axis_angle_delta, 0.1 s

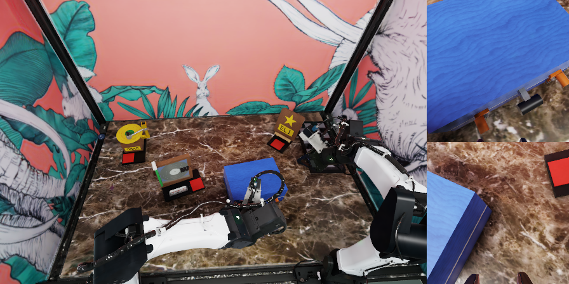R 360 -289 151, 45 47 -76, 58 -80 -15, 25. L 206 -80 130, 69 -28 -67, -33 -94 5, 26. Camera -86 54 827, 63 -3 -78, -6 -100 -1

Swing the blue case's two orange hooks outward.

right position: -3.9 1.8 1.6; rotation: -0.50 -0.29 -0.82 3.8; gripper: 2.6
left position: 0.1 0.9 -3.0; rotation: 0.28 0.22 0.94 8.6; gripper: 2.6
